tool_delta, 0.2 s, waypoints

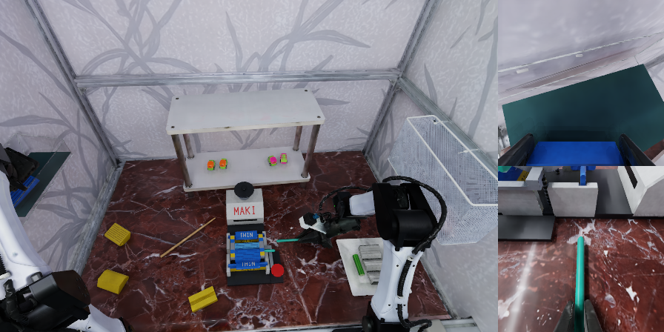R 180 814 438, -83 55 -5, -6 1 100, 7. L -540 438 369, -56 73 39, 34 -22 91, 75. Camera 828, 0 72 70, 100 0 0

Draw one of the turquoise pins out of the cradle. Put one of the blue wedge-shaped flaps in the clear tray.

R500500500500500500493 L504503498498502499489
